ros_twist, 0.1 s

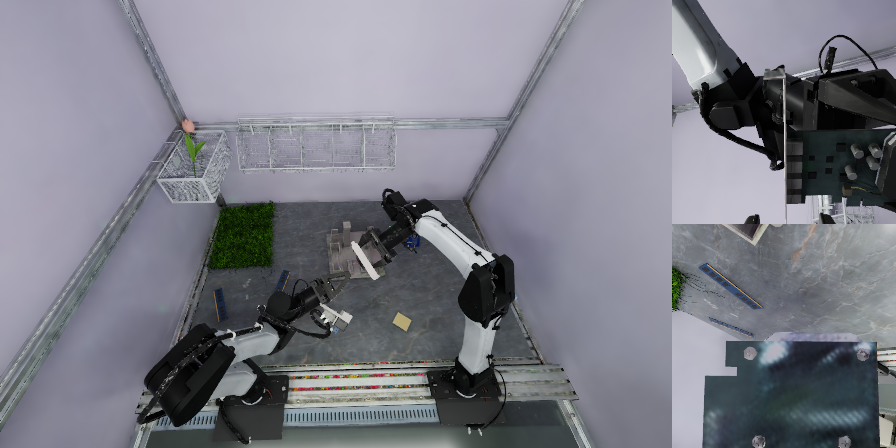R 318 -25 196, -19 71 -68, -79 -52 -32, 69. L 227 36 252, 44 -87 24, 40 -5 -91, 25. Camera -110 73 889, 63 -2 -77, -3 -100 0

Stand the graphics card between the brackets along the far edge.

right_twist: {linear: {x: 0.000, y: 0.000, z: 0.000}, angular: {x: 0.00, y: 0.00, z: 0.00}}
right_gripper: {position: 0.027}
left_twist: {linear: {x: -0.014, y: -0.073, z: -0.022}, angular: {x: 0.02, y: 0.04, z: -0.09}}
left_gripper: {position: 0.025}
